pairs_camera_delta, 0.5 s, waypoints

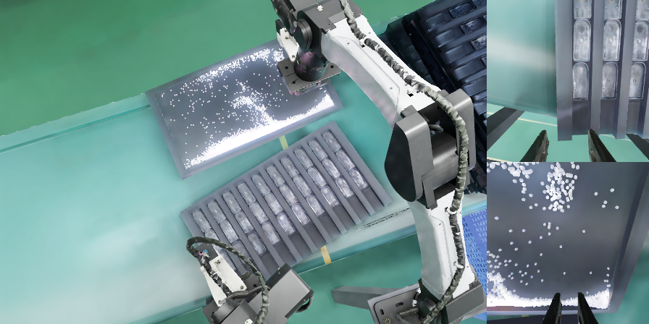R 117 -150 881, -1 23 97, 92 -39 11, 18. L -19 225 771, -16 -1 99, 84 -53 13, 40. Camera 860, 0 -26 -96

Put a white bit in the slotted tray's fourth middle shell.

R: position x=-4 y=+1 z=+2 rotation rx=-0.3 ry=+0.2 rz=-0.1 grip=-1 | L: position x=-6 y=+1 z=-1 rotation rx=+0.3 ry=-1.6 rz=+0.3 grip=-1
